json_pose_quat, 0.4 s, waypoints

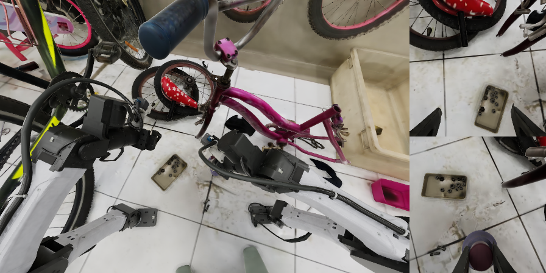R 198 -43 228, 35 45 -82, 80 -60 1, 25. L 285 196 273, 52 -21 -83, -37 -93 0, 82. Camera 54 0 725, 43 -2 -90, -2 -100 1
{"right": {"position": [0.198, -0.043, 0.228], "rotation": [0.131, -0.852, -0.429, -0.270], "gripper": 0.025}, "left": {"position": [0.285, 0.196, 0.273], "rotation": [0.058, 0.939, -0.182, 0.287], "gripper": 0.082}}

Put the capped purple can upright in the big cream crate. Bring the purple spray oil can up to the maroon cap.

{"right": {"position": [0.201, -0.094, 0.326], "rotation": [0.142, -0.851, -0.368, -0.347], "gripper": 0.000}, "left": {"rotation": [0.058, 0.939, -0.182, 0.286], "gripper": 0.083}}
